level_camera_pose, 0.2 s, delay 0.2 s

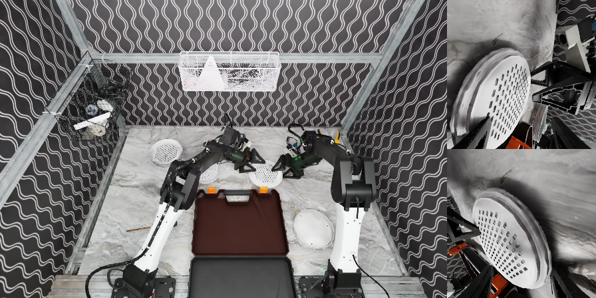R 245 845 565, -64 77 5, 76 64 -8, 66. L 149 818 584, 88 48 -8, 47 -88 -6, 70. Camera 879, 0 77 64, 100 0 0
R561711391436577505576564492066 L537704396588548492547412494070

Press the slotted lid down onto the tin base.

R563711392422563506562578493066 L539708395586551491551414497070
